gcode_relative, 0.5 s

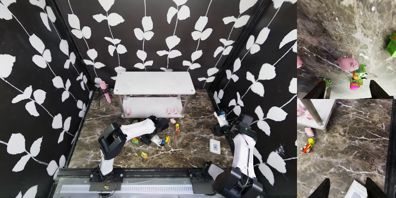R 251 -372 180, 62 18 -77, 27 -96 -1, 58. L 214 67 75, 12 25 -96, -90 43 0, 70. Camera -110 60 906, 63 -1 -78, 0 -100 1

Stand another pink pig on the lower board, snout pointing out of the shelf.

T1 G91 G1 X0.0 Y0.0 Z0.0 A0.0 B0.0 C0.0 S58.6
T2 G91 G1 X0.6 Y-0.5 Z-0.1 A-0.1 B0.0 C0.0 S68.5
